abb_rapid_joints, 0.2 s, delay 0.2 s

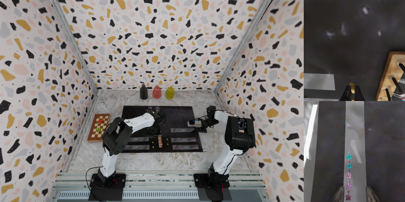R joints -9 109 65 -48 -34 -102, 325 -258 26, 6 57 -82, 100 2 8, 31. L joints -44 115 82 -57 1 -49, 263 45 35, -1 0 -100, 9 -100 0, 6. Camera -122 60 878, 65 -1 -76, 0 -100 1
T_ROB_R: MoveAbsJ [-8.8,108.9,64.8,-48.5,-34.4,-101.7], vmax, fine, tool0;
T_ROB_R: g_MoveTo 30.6;
T_ROB_L: MoveAbsJ [-43.6,115.3,82.2,-57.4,0.6,-49.2], vmax, fine, tool0;
T_ROB_L: g_MoveTo 5.8;

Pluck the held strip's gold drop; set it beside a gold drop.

T_ROB_R: MoveAbsJ [-9.1,109.6,64.3,-53.1,-36.6,-102.8], vmax, fine, tool0;
T_ROB_R: g_MoveTo 20.2;
T_ROB_L: MoveAbsJ [-44.0,117.1,81.4,-55.5,0.4,-48.1], vmax, fine, tool0;
T_ROB_L: g_MoveTo 1.0;
